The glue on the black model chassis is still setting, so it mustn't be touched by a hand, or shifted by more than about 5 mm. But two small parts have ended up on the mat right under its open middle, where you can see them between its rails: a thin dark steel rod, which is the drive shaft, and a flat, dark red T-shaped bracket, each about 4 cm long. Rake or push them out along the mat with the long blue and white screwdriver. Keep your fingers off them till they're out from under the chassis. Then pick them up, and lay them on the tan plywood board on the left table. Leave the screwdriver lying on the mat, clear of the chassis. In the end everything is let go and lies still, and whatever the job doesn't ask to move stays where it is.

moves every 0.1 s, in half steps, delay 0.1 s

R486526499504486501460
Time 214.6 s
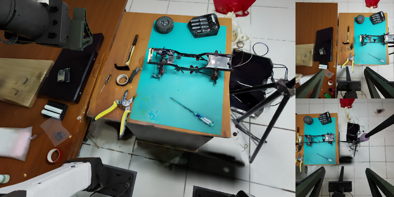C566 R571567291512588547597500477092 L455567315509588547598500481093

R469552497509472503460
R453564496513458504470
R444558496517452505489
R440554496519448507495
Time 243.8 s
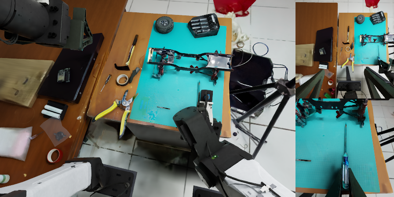C566 R528636290513574566599498483014 L455567315509588547598500481093

hold
hold
hold
hold
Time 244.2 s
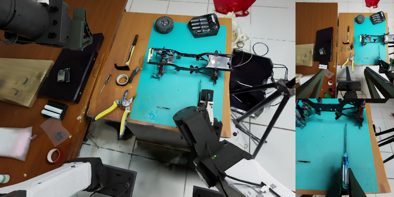C566 R529636290514573567598497482014 L455567315509588547598500481093

hold
R500504500492500503490
R500508502485500505490
R498510513485498507490
R499514518485498507490
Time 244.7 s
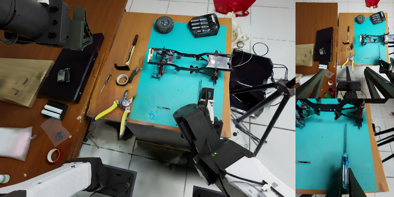C566 R529635292514575564598498481014 L455567315509588547598500481093

R500516522489496504490
R499514527491496504490
R501514530492494503490
R502512532494494503490
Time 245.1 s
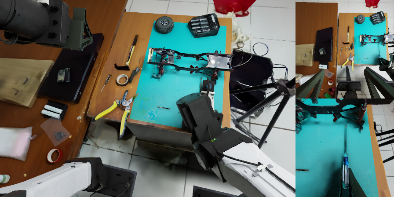C566 R530636296514578562598498480014 L455567315509588547598500481093

R501512530494494501490
R501512530494494501490
R502512532494496501490
R504512532494496503490
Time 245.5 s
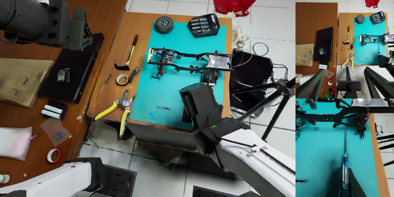C566 R531636302514578561598498481014 L455567315509588547598500481093

R502512532494496503490
R503512530494494503490
R500514520496494503490
R499514518496494503490
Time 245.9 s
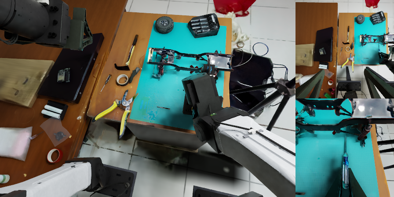C566 R532635308514578562598498481014 L455567315509588547598500481093

R499516514494496503490
R501516516494496503490
R500516514494496503490
R500518514494496503490
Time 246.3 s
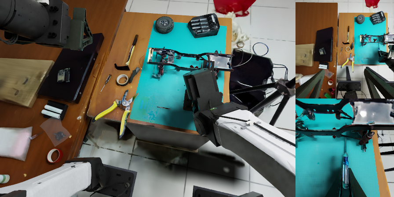C566 R532636310514578561598498481014 L455567315509588547598500481093

R500516510494496503490
R499520504494496503490
R498524500492498503490
R498524498492498503490
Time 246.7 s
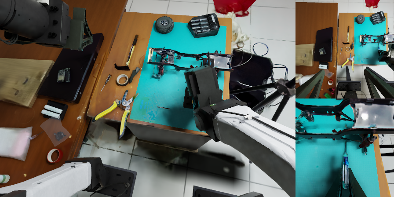C566 R532636312513578561598497482014 L455567315509588547598500481093

R497520496493498505490
R499520494493498505490
R499520494493498505490
R499520494492498503490
R499520494492498503490
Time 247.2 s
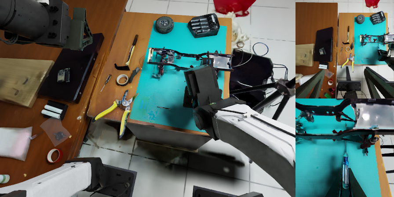C566 R532636313513578561598498482014 L455567315509588547598500481093

R501520492492498503490
R498520490494498503490
R498518488494498501490
R500518486494498501490
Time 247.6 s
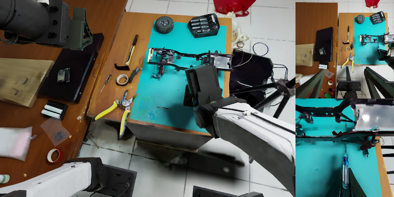C566 R532637313513578561598499481014 L455567315509588547598500481093

R500516486494498501490
R500516486494498501490
R500516486494498499490
R500514488500498498490
R500512490506498497490
R502510489504488497490
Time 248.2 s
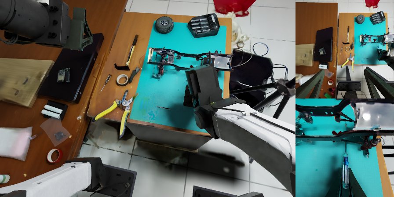C566 R532638313512577563598500481014 L455567315509588547598500481093

R506508489501478496490
R508504490499470496490
R512504488497466496490
R516506487497464494490
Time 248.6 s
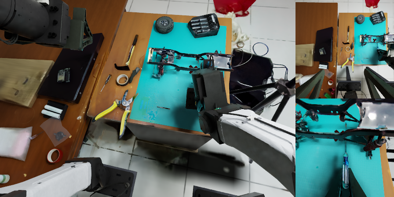C566 R532638313501576565600503495014 L455567315509588547598500481093

R518506487499462492490
R516506487498462490490
R518506487500462488490
R520506486500464488490
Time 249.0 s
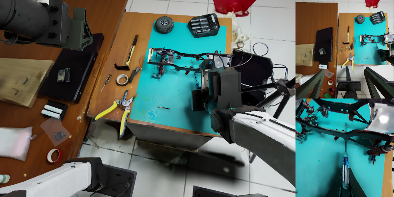C566 R533638313486576564599505515014 L455567315509588547598500481093

R520506486500466488490
R518504489500466488490
R517504493502464487490
R517504495502464487490
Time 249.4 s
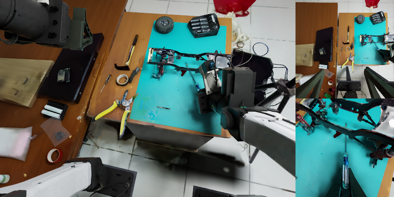C566 R533638312475575561595506531014 L455567315509588547598500481093

R518504497502466487490
R518504499501466486490
R518504501501468486490
R519504503503468485490
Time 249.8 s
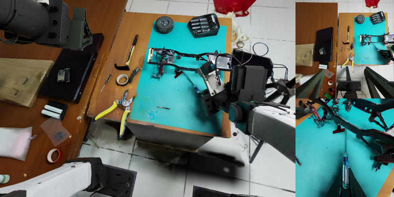C566 R533638310461575554585507552014 L455567315509588547598500481093

R521504502505468485490
R521504502505468485490
R521504502505468483490
R521504504505470483490
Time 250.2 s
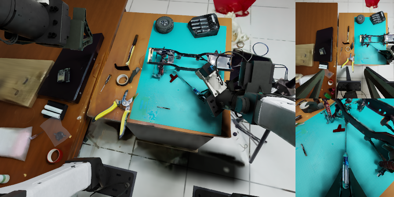C566 R533638309451574546574508567014 L455567315509588547598500481093

R521504504507470482490
R521504504507470482490
R521504506507470482490
R521504506507470482490
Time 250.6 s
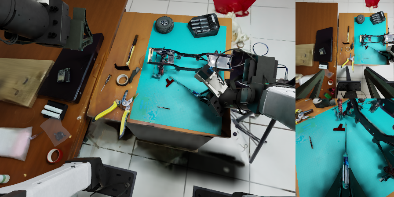C566 R533638307443573537562508578014 L455567315509588547598500481093

R522504508509470482490
R522504508509470482490
R522504508511470482490
R522506508511470482490
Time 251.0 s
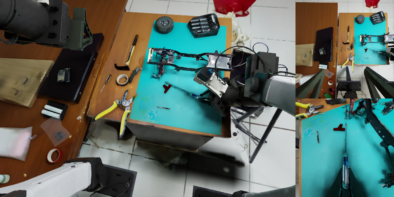C566 R533638306438573528549508587014 L455567315509588547598500481093

R522506508511468482490
R522506508509468482490
R522506508511468482490
R521506506511468482490
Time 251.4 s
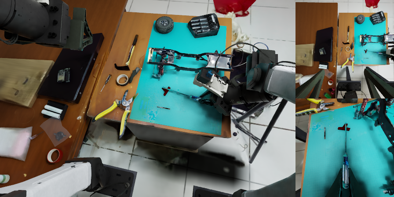C566 R532638305434573518534508594014 L455567315509588547598500481093

R521506506511468482490
R522506510511478482490
R521506513511486482490
R521506515509494482490
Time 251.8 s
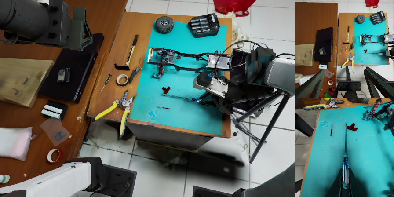C566 R532637303432572512523505597014 L455567315509588547598500481093

R521506517507496482490
R521506515505498483490
R521506515505498483490
R521506513503498485490
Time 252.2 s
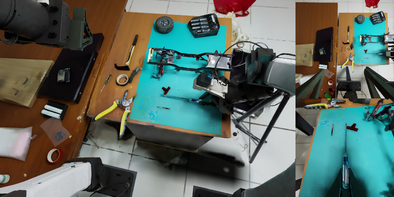C566 R532638303432573512522505597014 L455567315509588547598500481093

R519504513504498487490
R516504509502500487490
R513506504500502490490
R511506502499502492490
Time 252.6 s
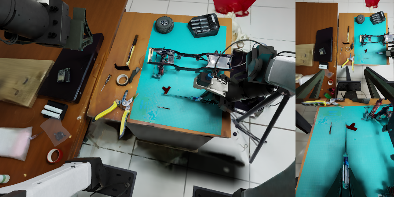C566 R533637305434574513521502598014 L455567315509588547598500481093

R510506500499502492490
R510504500499502492490
R508504499499502494490
R508504499499502494490
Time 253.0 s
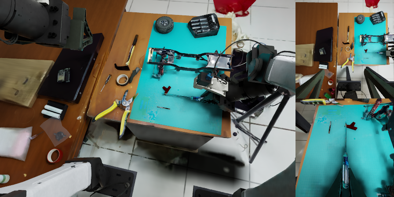C566 R534638305435575513521501598014 L455567315509588547598500481093

R506504499
R506504499
R506504499
R506504497
R506504497
R506504497
R506504497
R506504497
R506496497500502498490
R506490497500502500490
R508484499500508502490
R508480501501514504490
R509480503500524502490
R502482502501534504490
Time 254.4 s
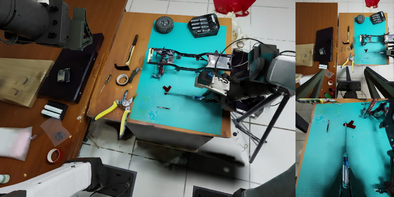C566 R536637307438577517526499597014 L455567315509588547598500481093

R495482495497538509490
R488484490494540513490
R484488489492534514490
R479490487492526514490
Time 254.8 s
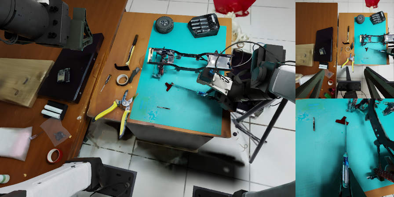C566 R539637308447579530544496590014 L455567315509588547598500481093

R479496485492516512490
R474502482492508512490
R468504481494500513490
R466508480494498513490
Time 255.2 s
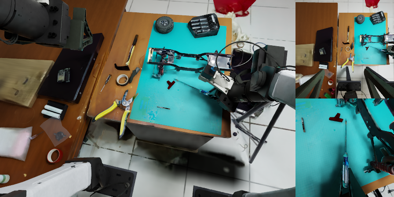C566 R541638309452581533552497585014 L455567315509588547598500481093

R466506478494488511490
R463506476494480511490
R461506476494474511490
R459506477496466511490
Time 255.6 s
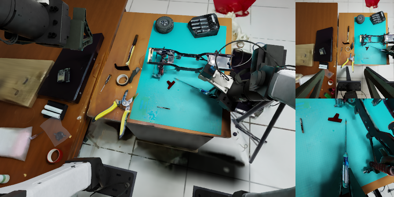C566 R541638310452582532551497586014 L455567315509588547598500481093

R455506475496462511490
R453506478498460513490
R453504478499460514490
R453504478499460516490
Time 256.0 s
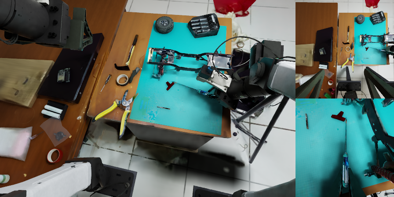C566 R540638309450584524540498592014 L455567315509588547598500481093

R453506476499462516490
R453506476499462516490
R455504477499470516490
R458504479497478517490
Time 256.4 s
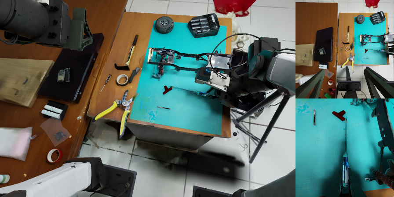C566 R539638309449584518530498595014 L455567315509588547598500481093

R458504479497484519490
R460506479497486519490
R460504479497486519490
R460504479495488519490
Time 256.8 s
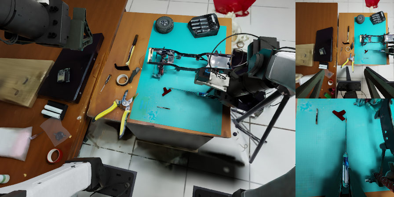C566 R539638309449584517526497597014 L455567315509588547598500481093

R462506480495490517490
R464506480493492518490
R464506480493492518490
R464506480493492518490
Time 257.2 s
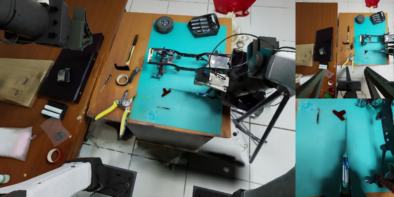C566 R539638309448584516524496597014 L455567315509588547598500481093

R464506480493492518490
R464506480493492518490
R464506480495494517490
R464506480495494517490
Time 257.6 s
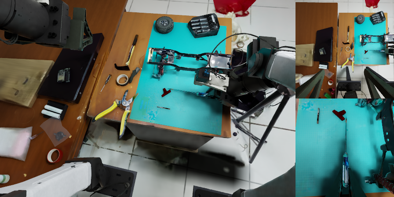C566 R539638309448584516524496597014 L455567315509588547598500481093

R464506478493494518490
R464506478493494518490
R464506480493494518490
R500500500500500500490
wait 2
R495500497
R497492494497502507490
R497484492496504511490
R499476492495508515490
R494468491495510519490
R494456487499518518490
R489446484505526517490
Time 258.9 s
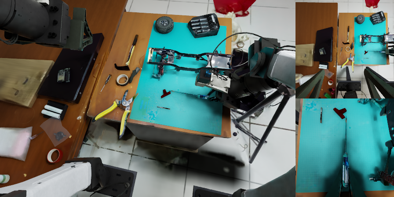C566 R540638306449585512527502596014 L455567315509588547598500481093

R485438474507532515490
R480432469509536517490
R475442464507542519490
R472452456505546519490
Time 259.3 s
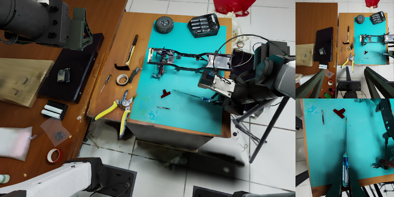C566 R541633300455587521542499591014 L455567315509588547598500481093

R466466447503548520490
R464472445503548520490
R464480445502550520490
R460486448502548522490
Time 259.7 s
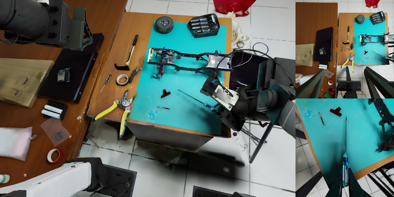C566 R541631291464587534564496577014 L455567315509588547598500481093

R463488466502534522490
R468496477502520522490
R467504488504510522490
R465502488504502522490
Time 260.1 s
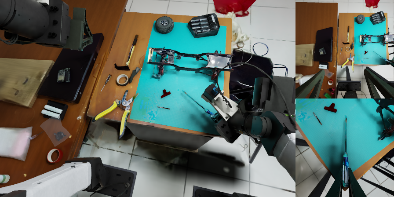C566 R540633287471587539576496565014 L455567315509588547598500481093

R464500492504498522490
R465498498505496519490
R463502496505494519490
R464502492503492520490
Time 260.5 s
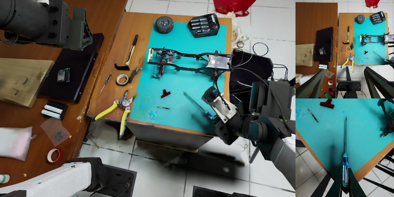C566 R540635287472587540577496564014 L455567315509588547598500481093

R464502492504492522490
R464504494504492522490
R464508490502492522490
R463510488500492520490
